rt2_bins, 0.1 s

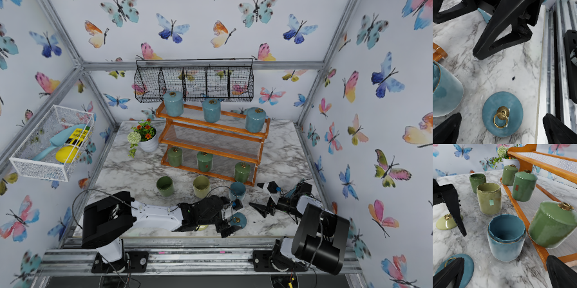R 226 -231 104, 46 85 -26, 88 -47 2, 89. L 147 -140 76, 20 -78 -59, -97 -24 0, 88. Camera -122 -59 872, 63 -1 -78, -1 -100 0

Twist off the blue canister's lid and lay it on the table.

0 128 128 128 128 127 127 0 128 128 128 128 128 128 0
